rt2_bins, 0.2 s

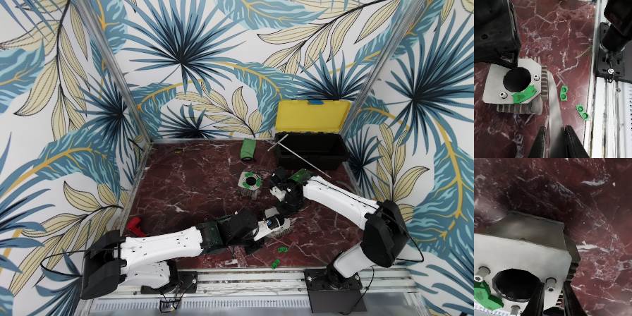R 220 -146 108, -2 -1 -100, 47 -88 0, 19. L 115 -44 165, 18 -74 -65, -97 -25 1, 17. Camera -102 69 880, 62 -2 -78, -2 -100 1

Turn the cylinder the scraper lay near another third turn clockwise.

0 128 128 128 128 128 128 201 137 131 126 129 128 134 255
